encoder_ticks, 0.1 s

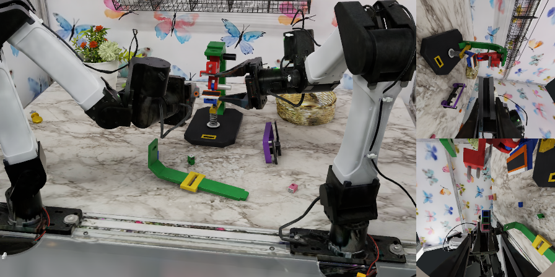R joints 19 85 40 20 -60 74, 283 -46 194, 13 97 -20, -11 -18 -98, 49. L joints -66 82 29 40 -45 -104, 265 24 184, 93 -33 -15, 17 2 99, 22. Camera -722 -154 617, 87 12 -48, 14 -99 0
2259,3014,2508,2272,1366,2888,49,1300,2979,2380,2503,1533,870,22

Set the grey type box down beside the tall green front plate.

2269,3018,2521,2304,1378,2908,48,1287,3015,2356,2667,1550,898,11
